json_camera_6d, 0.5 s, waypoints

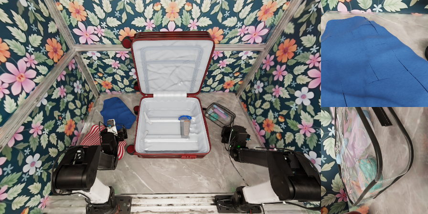R 397 133 844, 11 -36 93, -6 93 36, 0. L -273 125 825, -17 -56 81, 99 -10 13, 94. Camera 805, 0 -63 -77
{"right": {"position": [0.397, 0.133, 0.844], "rotation": [0.992, 0.100, -0.082, -0.064, 0.929, 0.365], "gripper": 0.000}, "left": {"position": [-0.273, 0.125, 0.825], "rotation": [-0.007, -0.820, -0.572, 0.986, -0.100, 0.131], "gripper": 0.094}}

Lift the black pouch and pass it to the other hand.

{"right": {"position": [0.400, 0.142, 0.893], "rotation": [0.992, 0.101, -0.080, -0.063, 0.922, 0.381], "gripper": 0.000}, "left": {"position": [-0.273, 0.125, 0.825], "rotation": [-0.007, -0.820, -0.572, 0.986, -0.101, 0.131], "gripper": 0.094}}
